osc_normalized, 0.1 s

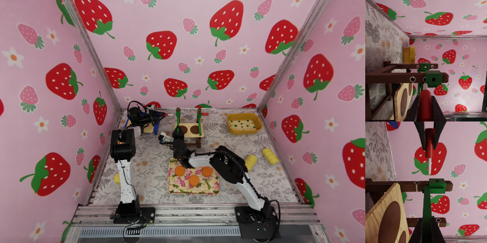R 436 88 165, 100 1 1, -1 -1 100, 12. L 540 185 171, 31 -95 0, 0 0 100, 16. Camera -116 63 893, 64 0 -77, -1 -100 0

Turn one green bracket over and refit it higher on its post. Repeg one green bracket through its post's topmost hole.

[0.001, 0.000, 0.007, -0.005, 0.002, -0.002, 1.00, 0.000, 0.000, 0.000, 0.000, 0.000, 0.000, 1.00]
